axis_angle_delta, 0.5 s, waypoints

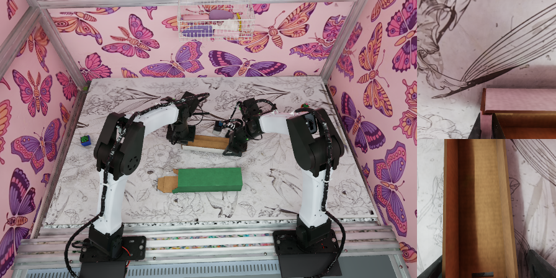R 374 -82 15, 13 56 -82, 98 -21 1, 79. L 387 91 22, 12 -1 -99, -15 -99 -1, 8. Camera -156 9 877, 54 -2 -84, -4 -100 0

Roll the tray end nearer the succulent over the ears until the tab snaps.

right position: -0.9 -1.1 4.9; rotation: -0.44 0.10 0.89 4.3; gripper: 8.0
left position: 0.5 0.0 -0.2; rotation: 0.52 -0.65 0.55 1.8; gripper: 0.3
